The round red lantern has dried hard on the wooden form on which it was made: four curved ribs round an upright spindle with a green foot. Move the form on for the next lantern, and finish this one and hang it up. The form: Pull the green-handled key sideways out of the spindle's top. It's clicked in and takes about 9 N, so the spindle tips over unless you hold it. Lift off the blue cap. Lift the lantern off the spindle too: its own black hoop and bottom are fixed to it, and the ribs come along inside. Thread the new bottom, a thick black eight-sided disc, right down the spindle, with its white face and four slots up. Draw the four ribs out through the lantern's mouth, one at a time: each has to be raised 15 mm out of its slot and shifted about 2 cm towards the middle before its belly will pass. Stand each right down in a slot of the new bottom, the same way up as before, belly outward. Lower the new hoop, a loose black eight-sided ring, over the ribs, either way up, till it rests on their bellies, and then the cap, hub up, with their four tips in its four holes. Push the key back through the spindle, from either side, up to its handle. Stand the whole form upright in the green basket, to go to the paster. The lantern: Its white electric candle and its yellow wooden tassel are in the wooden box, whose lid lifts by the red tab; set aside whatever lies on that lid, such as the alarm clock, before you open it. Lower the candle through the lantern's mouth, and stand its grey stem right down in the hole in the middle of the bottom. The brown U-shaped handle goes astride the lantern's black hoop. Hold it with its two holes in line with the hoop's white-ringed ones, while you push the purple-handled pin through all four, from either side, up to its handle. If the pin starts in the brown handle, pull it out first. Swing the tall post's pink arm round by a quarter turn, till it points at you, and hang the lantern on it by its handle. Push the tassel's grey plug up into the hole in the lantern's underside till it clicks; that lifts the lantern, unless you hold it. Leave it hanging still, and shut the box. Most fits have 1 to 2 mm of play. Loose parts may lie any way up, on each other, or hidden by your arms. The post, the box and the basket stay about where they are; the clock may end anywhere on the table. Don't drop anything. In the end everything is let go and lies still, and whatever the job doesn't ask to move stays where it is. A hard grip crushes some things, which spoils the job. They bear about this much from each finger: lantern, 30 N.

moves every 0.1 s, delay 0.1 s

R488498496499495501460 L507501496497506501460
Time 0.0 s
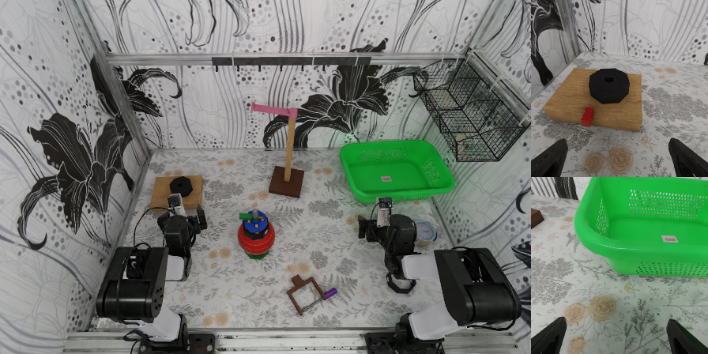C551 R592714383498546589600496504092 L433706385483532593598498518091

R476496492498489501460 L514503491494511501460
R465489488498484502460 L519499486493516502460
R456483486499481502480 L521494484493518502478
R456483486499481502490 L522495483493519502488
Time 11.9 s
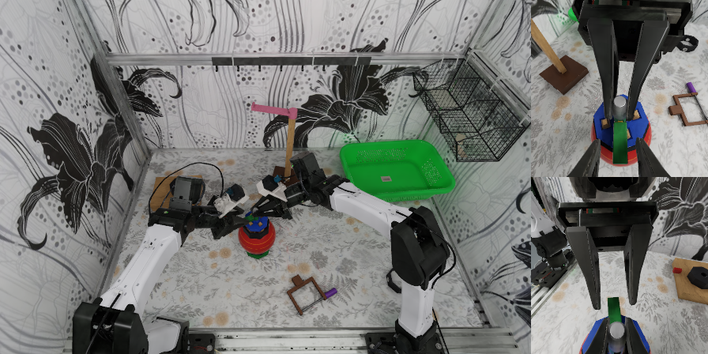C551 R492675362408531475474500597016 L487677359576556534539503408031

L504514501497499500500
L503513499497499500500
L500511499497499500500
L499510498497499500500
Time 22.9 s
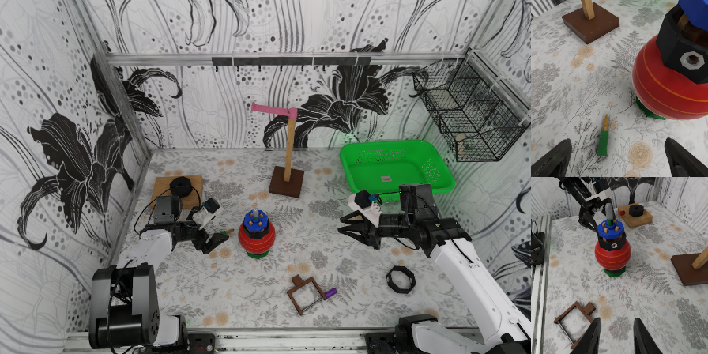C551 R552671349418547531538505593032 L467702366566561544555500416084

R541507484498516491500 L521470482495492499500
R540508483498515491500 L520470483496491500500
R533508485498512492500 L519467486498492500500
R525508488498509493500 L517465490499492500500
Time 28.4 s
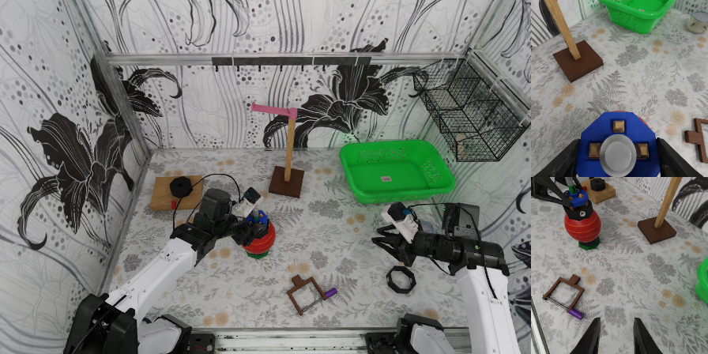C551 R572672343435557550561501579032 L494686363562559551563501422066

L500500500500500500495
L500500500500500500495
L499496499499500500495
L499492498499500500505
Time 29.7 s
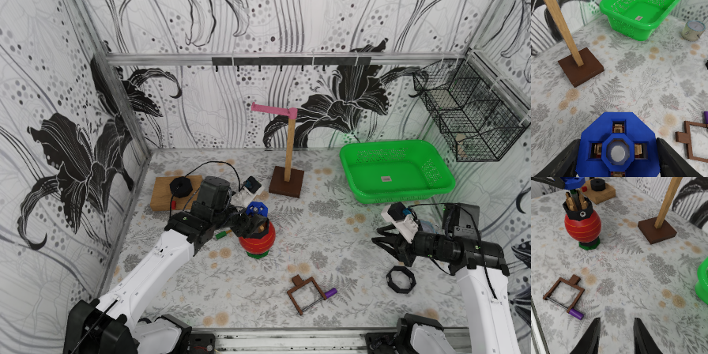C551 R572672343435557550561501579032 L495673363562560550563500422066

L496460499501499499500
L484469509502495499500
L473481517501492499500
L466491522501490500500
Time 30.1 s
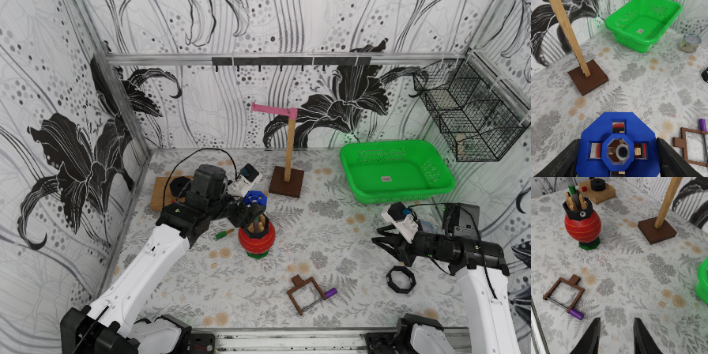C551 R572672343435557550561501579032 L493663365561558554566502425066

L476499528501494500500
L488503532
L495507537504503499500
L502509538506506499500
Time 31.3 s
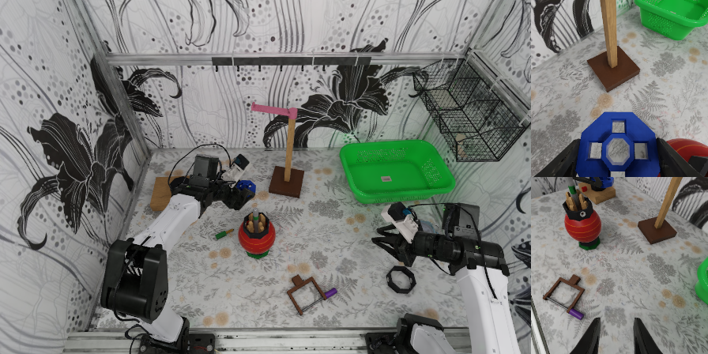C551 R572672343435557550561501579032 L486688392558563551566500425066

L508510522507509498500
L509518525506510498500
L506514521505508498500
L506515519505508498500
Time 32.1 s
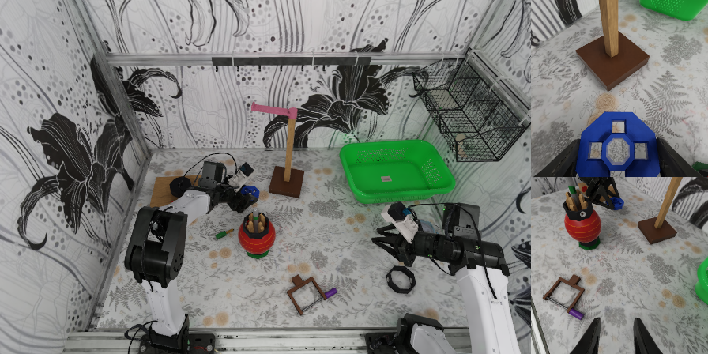C551 R572672343435557550561501579032 L488709401564563545558499419066

L505518515506508497500
L505521515506508497500
L504515512504507497500
L503511510504506497500
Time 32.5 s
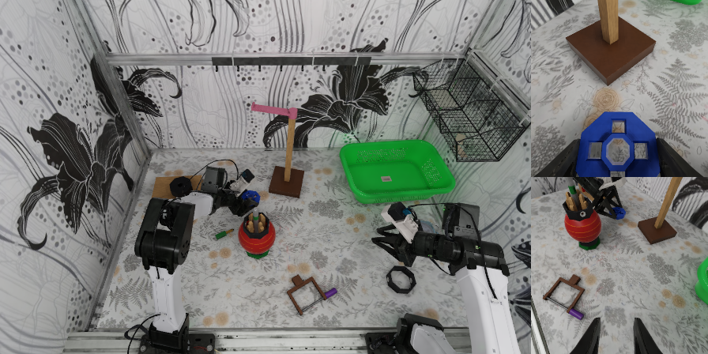C551 R572672343435557550561501579032 L488718403566562542555499416066

L503506510505505497500
L504507509505504497500
L503509508504504497500
L502504505503504497500
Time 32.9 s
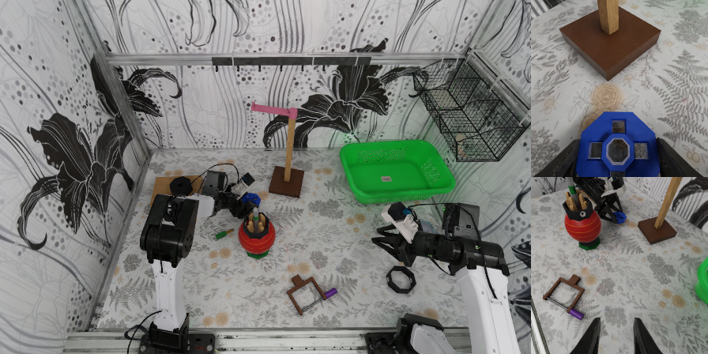C551 R572672343435557550561501579032 L488722404567561543553501415066

L502504503502504498500
L502504502501503498500
L502506501501503498500
L502509500500503498500
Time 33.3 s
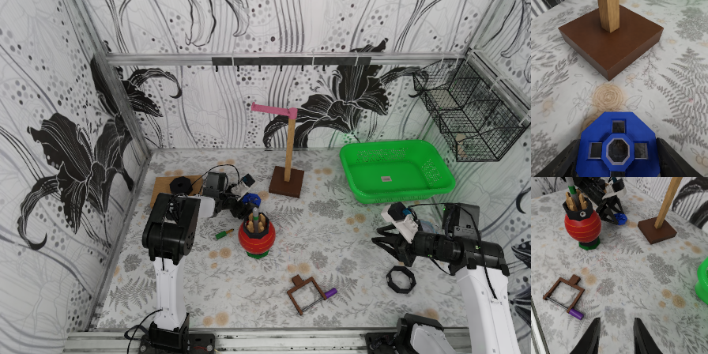C551 R572672343435557550561501579032 L489724405567560543553502415066

L501510500500503498500
L501510499499503498500
L501508498499503498500
L501505498499503498500
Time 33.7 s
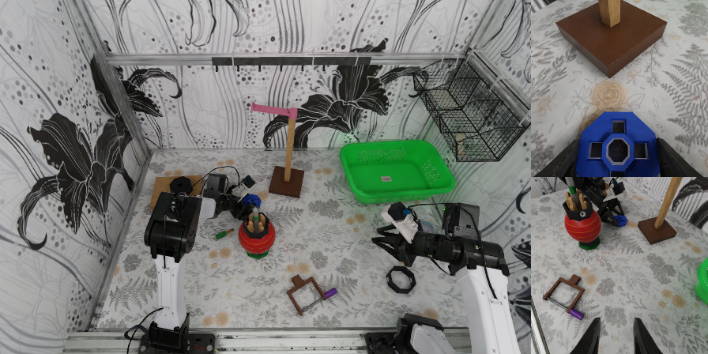C551 R572672343435557550561501579032 L489726406567560543553502415066

L501502498500503498500
L501502498500503498500
L501502498500503498500
L501503497499503498500
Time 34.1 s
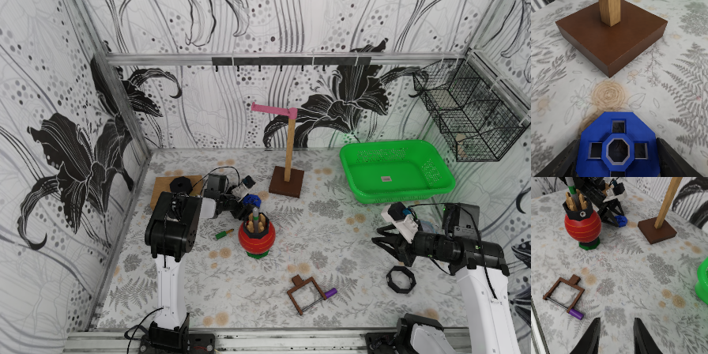C551 R572672343435557550561501579032 L489726406568560543552502415066

L500503497
L500502498
hold
hold
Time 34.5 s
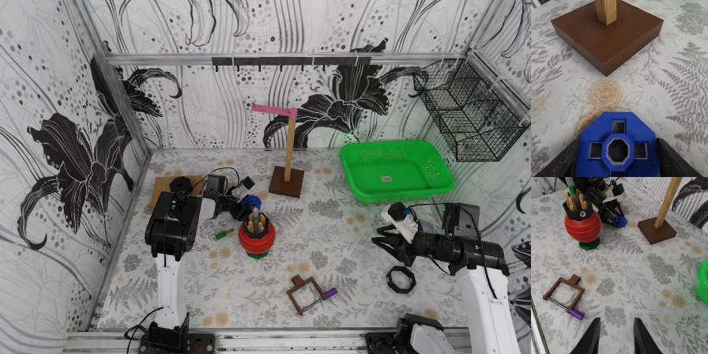C551 R572672343435557550561501579032 L489727405570559541550501414066

hold
hold
hold
L500500500500499501519
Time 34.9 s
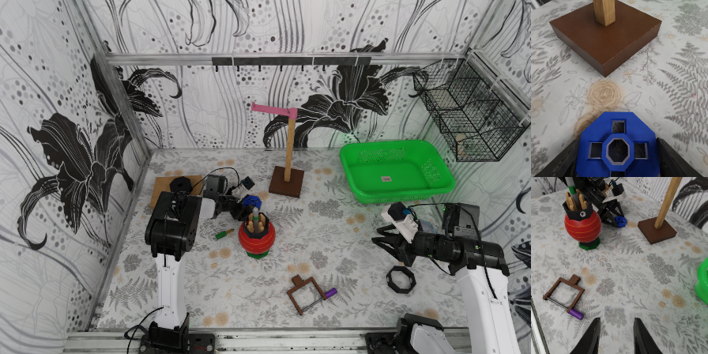C551 R572672343435557550561501579032 L489727405570559541550501413066

L500500501500499501519
L500500501500499501512
hold
hold
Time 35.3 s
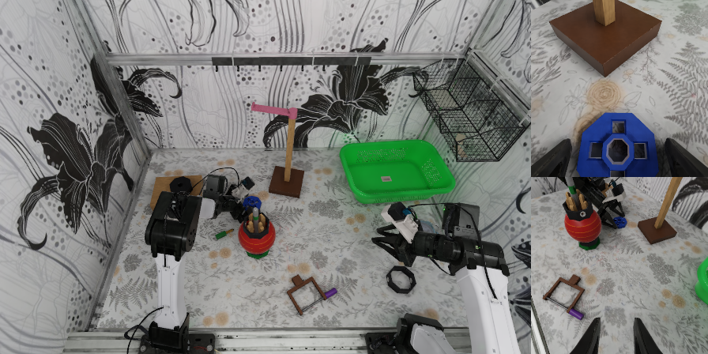C551 R572672343435557550561501579032 L489727405570559541550501413084

hold
L496493496499500501500
L491486492497500501500
L486471487
L481454485499501500500
L474440482501501499508
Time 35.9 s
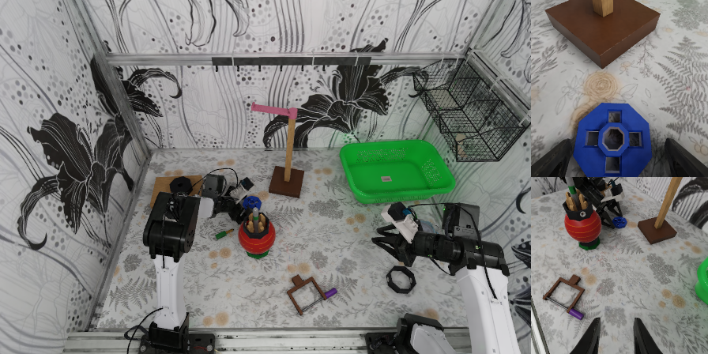C551 R572672343435557550561501579032 L486724403568562539551498414084

L469436478501502498508
L472438469501501497500
L476440461501500496500
L486443451502500494500
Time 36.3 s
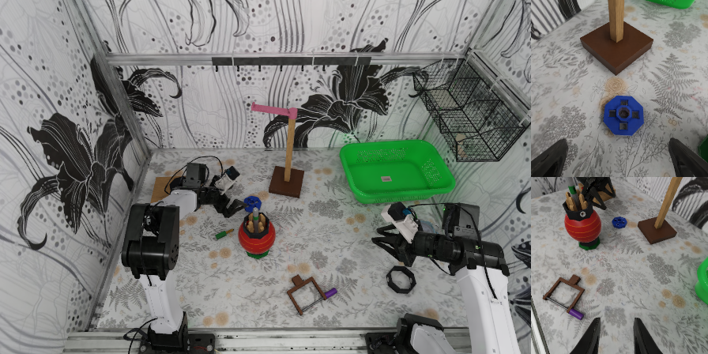C551 R572672343435557550561501579032 L476706399567560543553500415091

L491446445502499493500
L496451441502498492500
L498454440503497491500
L500464443502497491500
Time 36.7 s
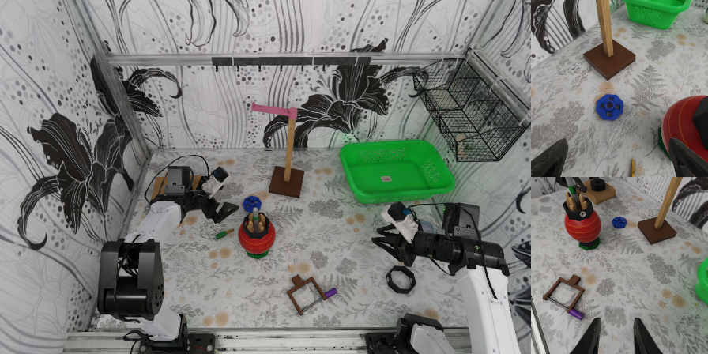C551 R572672343435557550561501579032 L472689384568555548556503417091

L500472448502497491500
L500480453501497491500
L500489468499498493500
L502494467500498493500
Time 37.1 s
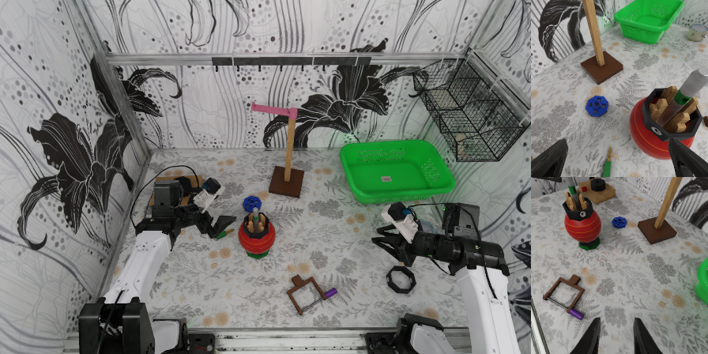C551 R572672343435557550561501579032 L472679368570548554559504420091

L504497463502498493500
L505499455503498492500
L513502467506498492500
L518508482506498493500
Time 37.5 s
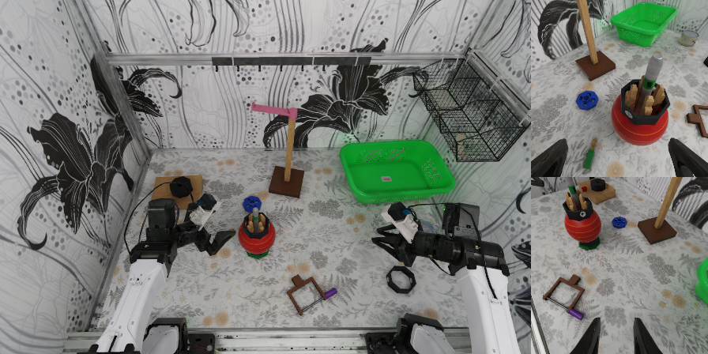C551 R572672343435557550561501579032 L472680356570543557562502422091

L521515492504498494500
L515511500505496495500
L508501505506495496500
L505495507507495497500
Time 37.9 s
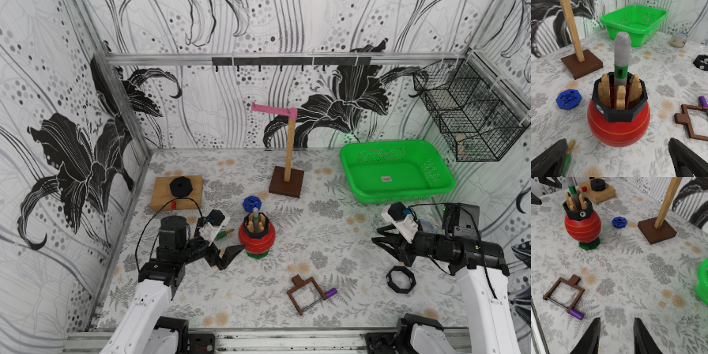C551 R572672343435557550561501579032 L479687351573541555561498421091

L505494508507496497500
L506498506505498498500
L506501505504498498500
L505501505503498499500
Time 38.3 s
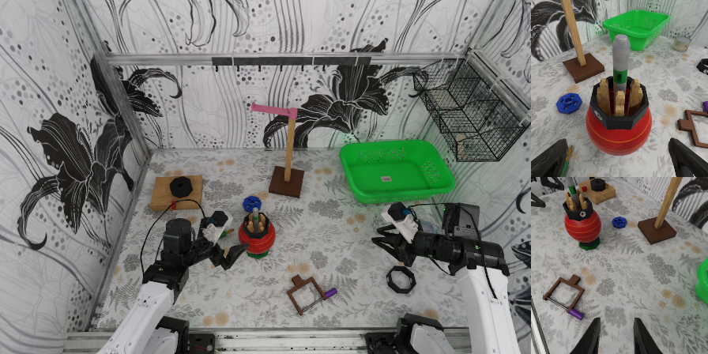C551 R572672343435557550561501579032 L481688352572538557563499422091

L505501505503499499500
L505501505503499499500
L504501504503499499500
L502498502504499499500
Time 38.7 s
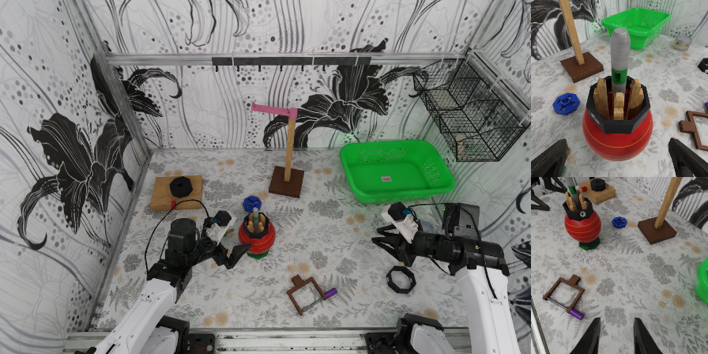C551 R572672343435557550561501579032 L483690353573539557562499422091

L500496502504498499500
L500496502504498499500
L500496501503499499500
L500497501503499499500
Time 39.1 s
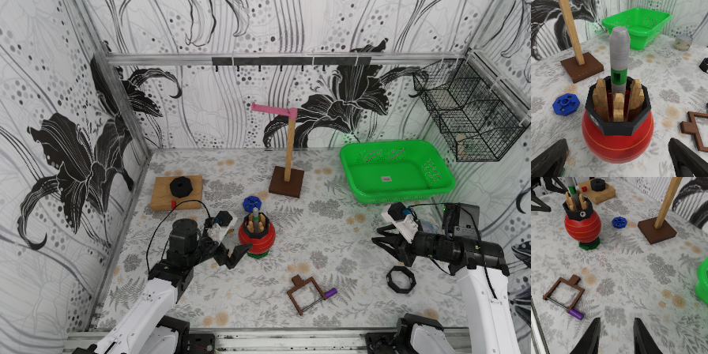C551 R572672343435557550561501579032 L483690353572538558563499422091

L500496501503499499500
L500496500
L500497500
hold
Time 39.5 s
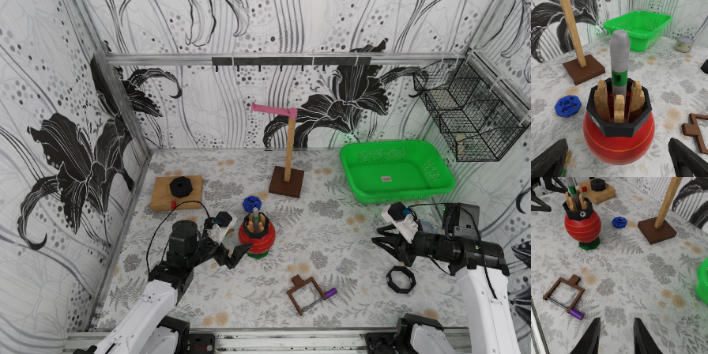C551 R572672343435557550561501579032 L483689354572536559563501423091

hold
hold
hold
L507503507500500499500
L514504515501500499500
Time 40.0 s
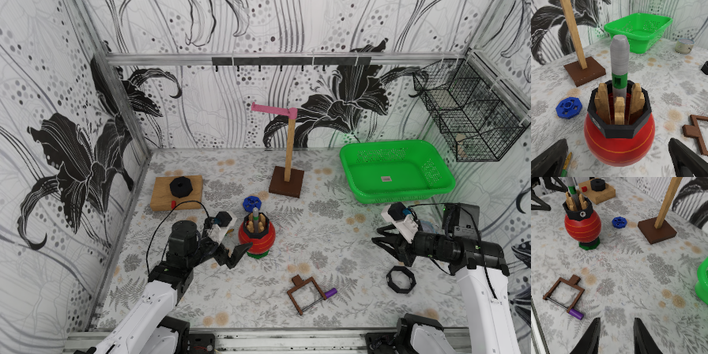C551 R572672343435557550561501579032 L483689354572535560563501423091

L512503514
L512502515
L511497515504498499500
L514496515504499499500
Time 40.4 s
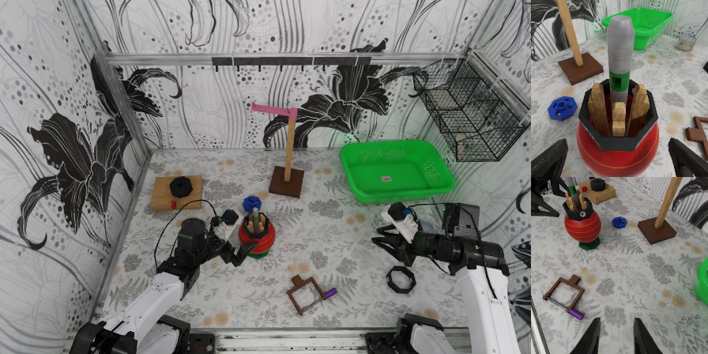C551 R572672343435557550561501579032 L487693357572537558563500422091

L512497514503499499500
L509495513503499499500
L509492513503499498500
L509492512503499499500
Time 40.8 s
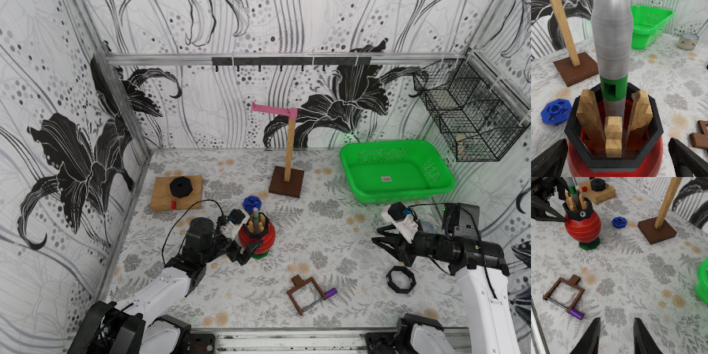C551 R572672343435557550561501579032 L491696359572538558563499422091

L509492512503500499500
L509491512503500499500
L508492511
L507492508
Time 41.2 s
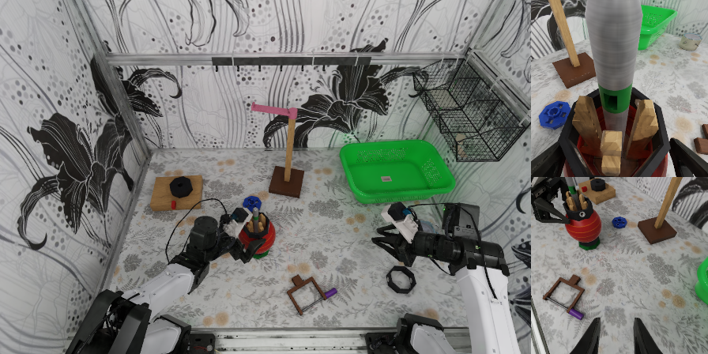C551 R572672343435557550561501579032 L493696361572538558563500422091

L505492506
L504492505
L504492505
L504492505
L504492505
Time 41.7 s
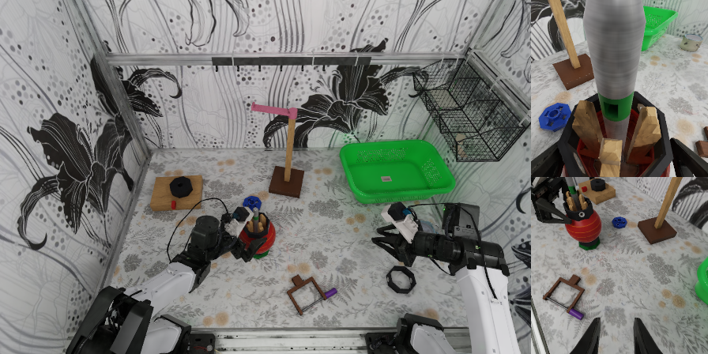C551 R572672343435557550561501579032 L493696361572537559563500423091

L503493504
L501496502
hold
hold
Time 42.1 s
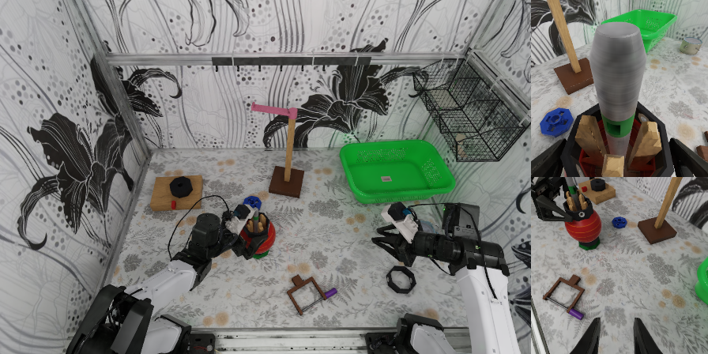C551 R572672343435557550561501579032 L494694362572536559563501422091

hold
L500500500500500500495
L500500500500500500495
L500500500500500500491
L500500500500500500491
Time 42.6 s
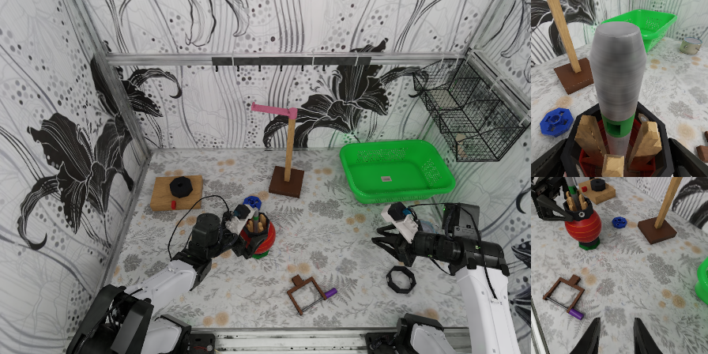C551 R572672343435557550561501579032 L494694362572536559563501422084

L500500500500500500491
L500500500500500500491
L500500500500500500491
L500500500500500500495
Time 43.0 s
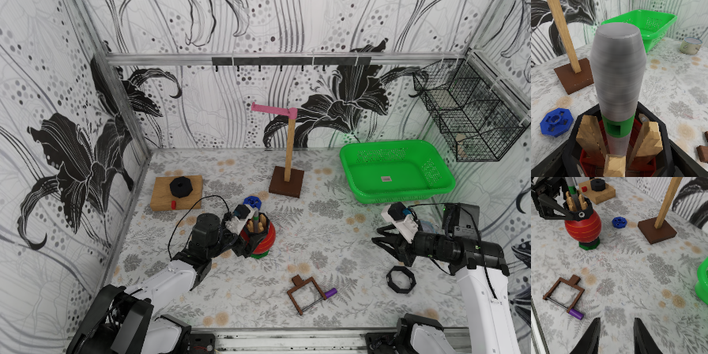C551 R572672343435557550561501579032 L494694362572536559563501422078

L500500500500500500495
L500493501501500499495
L501487501502500499506
L501482502
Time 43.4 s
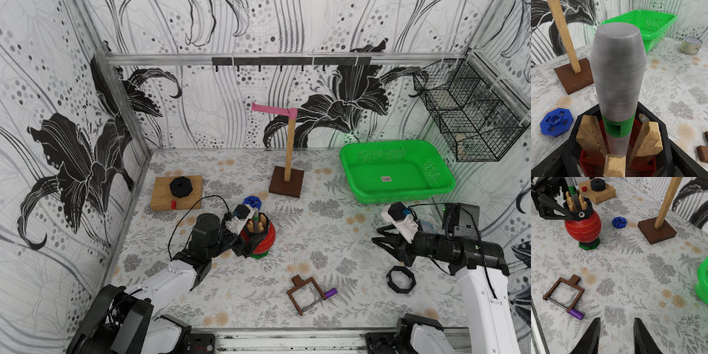C551 R572672343435557550561501579032 L494694362572536559563501422078

L501477502503500498500
L500469502505500498500
L500460503507500497500
L501452503508500496500
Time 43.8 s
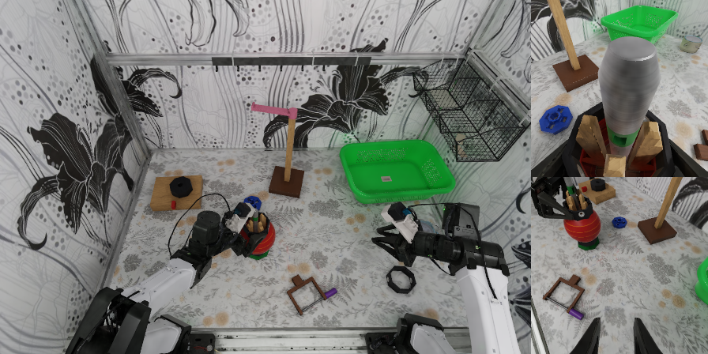C551 R572672343435557550561501579032 L494693362572539558563499423078

L501448504508500496500
L502448503508501497500
L502449502508501497500
L501450501508501497500
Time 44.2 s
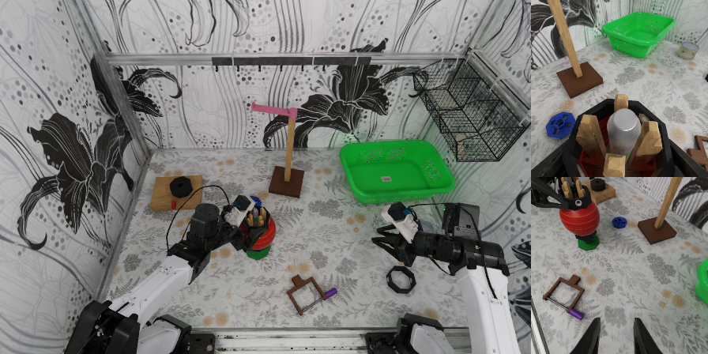C551 R572672343435557550561501579032 L494685363571539558563499423078

L501450501508501497500
L500450501508501497500
L500450500508501497500
L500450500508501497500
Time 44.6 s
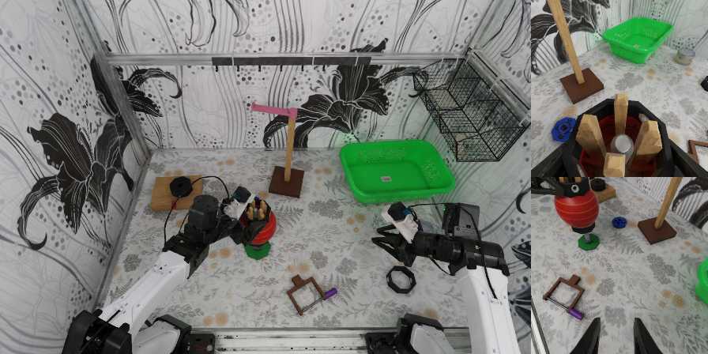C551 R572672343435557550561501579032 L495677363571540558563498423078

L500449499508501496500
L500449499508501496500
L500447499509501496500
L500441500511501496500
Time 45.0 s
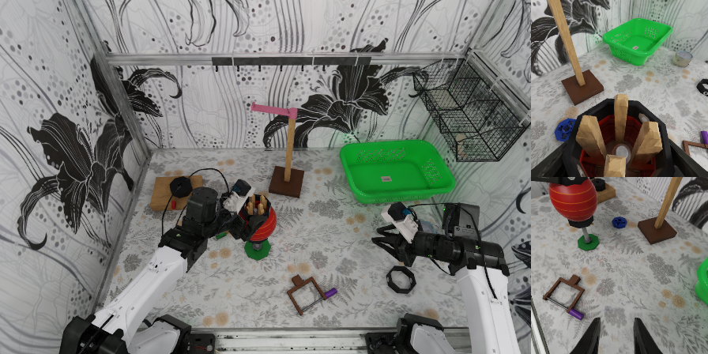C551 R572672343435557550561501579032 L494671363571543556564497423078

L500437501512501495500
L500437501512501495500
L500442500511501495500
L500447499509501496500
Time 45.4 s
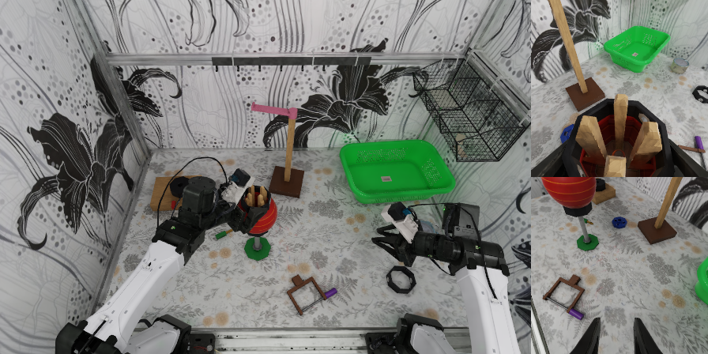C551 R572672343435557550561501579032 L495661363571541558564498423078

L500450498509501496500
L500451499508501497500
L500452500508501497500
L500453500508501497500
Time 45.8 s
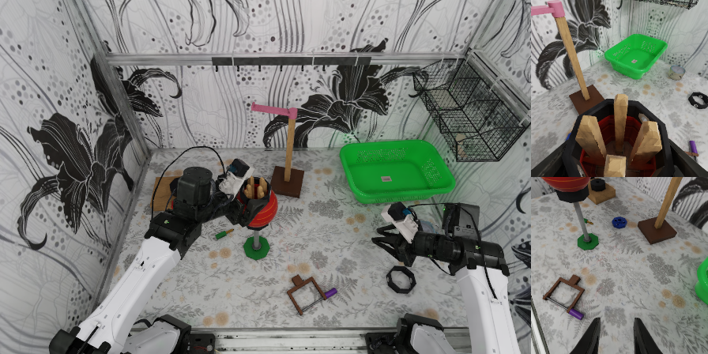C551 R572672343435557550561501579032 L495652363571540558564499423078

L499453500508501497500
L499454499507501497500
L500453499507502497500
L500453499508502497500
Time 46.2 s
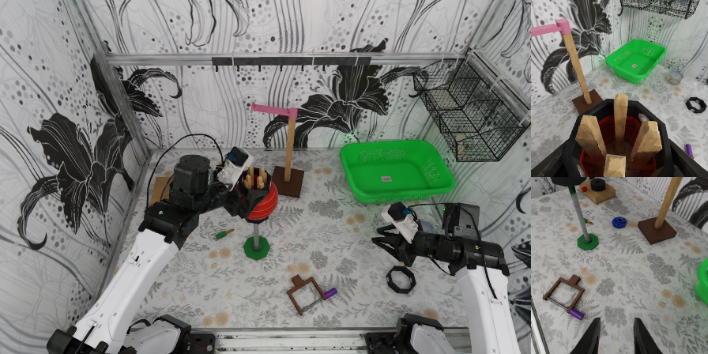C551 R572672343435557550561501579032 L495643363571540558564499423078

L500453499508501497500
L500458503506498498500
L500462508504496499500
L513471512503488498500
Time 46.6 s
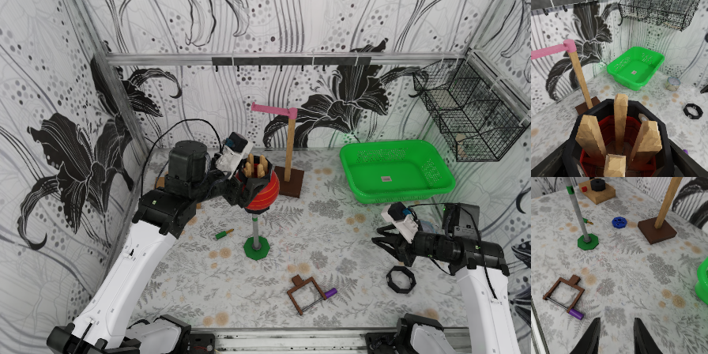C551 R572672343435557550561501579032 L495633365571538559564499423078

L525478515503481498500
L525483511504482497500
L524482516506481495500
L521477521509480493500
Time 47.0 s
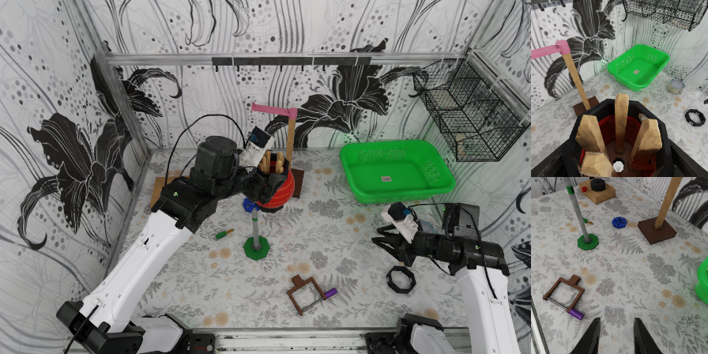C551 R572672343435557550561501579032 L506634366565543563570499428077

L526472525512479492500
L521467520513484491500
L518474518512486490500
L516481517512487489500
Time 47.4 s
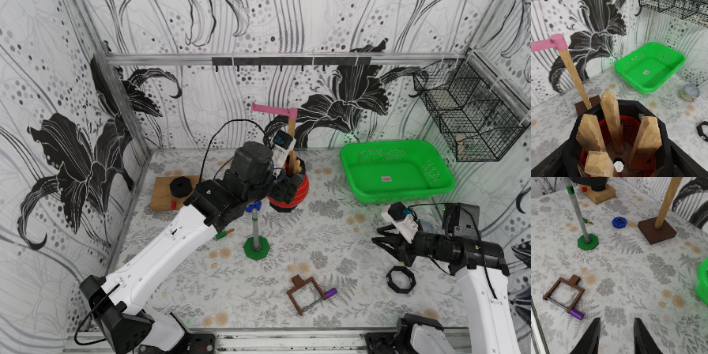C551 R572672343435557550561501579032 L516638369555545570578501438077

L520489517512487489500
L517492515511489490500
L515503513508491492500
L512507514508491492500
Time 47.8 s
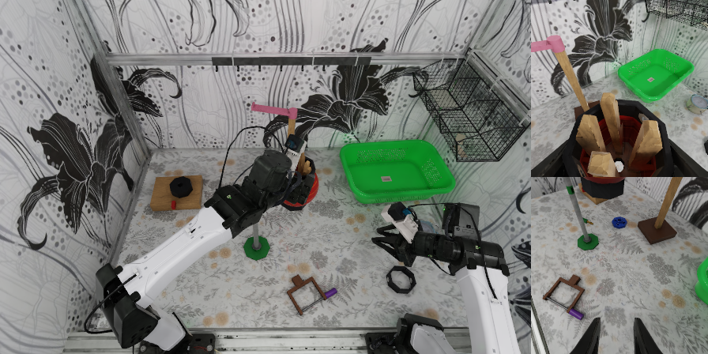C551 R572672343435557550561501579032 L523644372551542575583501444077

L512511513508491492500
L510504512509491492500
L512506511508492492500
L512506512509492491500
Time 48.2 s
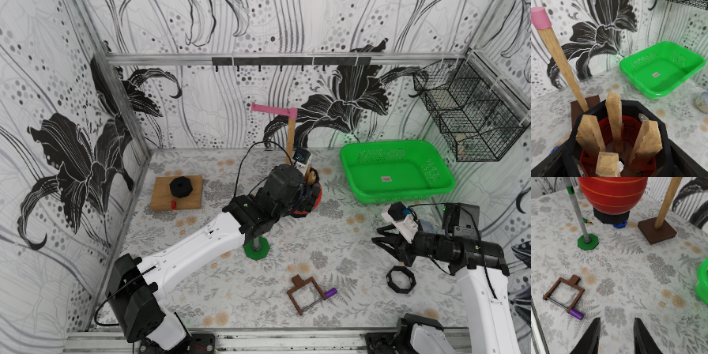C551 R572672343435557550561501579032 L527655374546543577585502448077

L513510513509491491500
L509506512508491492500
L510508512508491492500
L510508512508491492500
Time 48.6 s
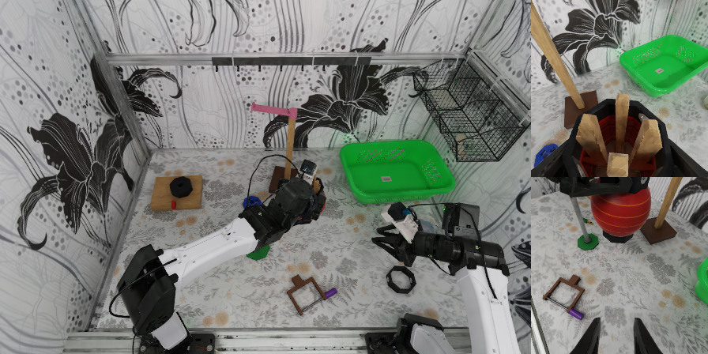C551 R572672343435557550561501579032 L531665375544543579587503451077

L512512513508491491500
L510507511508492492500
L510509511507491492500
L510509512508491492500
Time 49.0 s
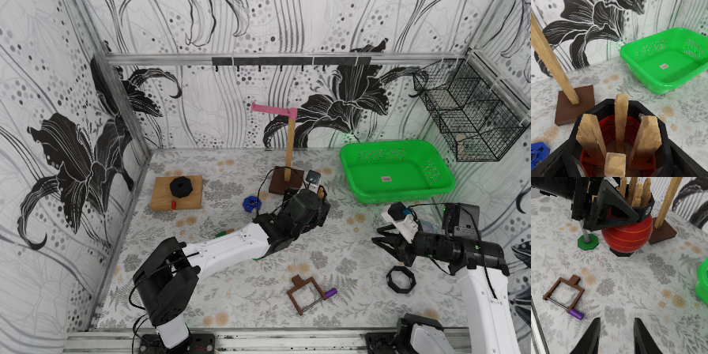C551 R572672343435557550561501579032 L535678376540544581589503454077

L512513513508490492500
L508507511508491493500
L506510510507492493500
L504507509507492493500
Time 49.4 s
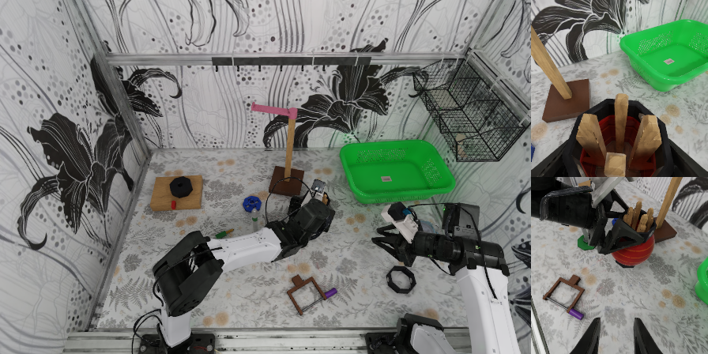C551 R572672343435557550561501579032 L540688378537543582591503458077

L503503509508492492500
L502504508507493493500
L500502507507494493500
L498499507507495493500
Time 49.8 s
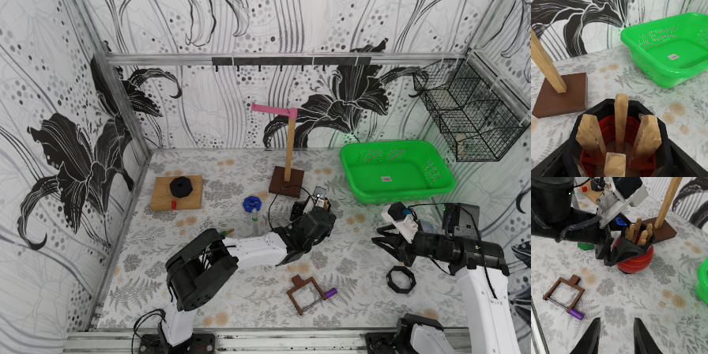C551 R572672343435557550561501579032 L541695379535543583591503460077

L498494507507495494500
L497492506507495494500
L497490506507495494500
L496493505506495495500
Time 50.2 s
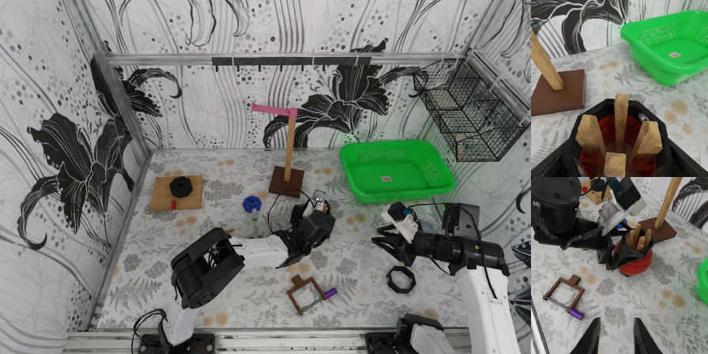C551 R572672343435557550561501579032 L542698379536541584592502460077

L496496505505495496500
L496498504505496497500
L496500504504496498500
L495500503504496498500
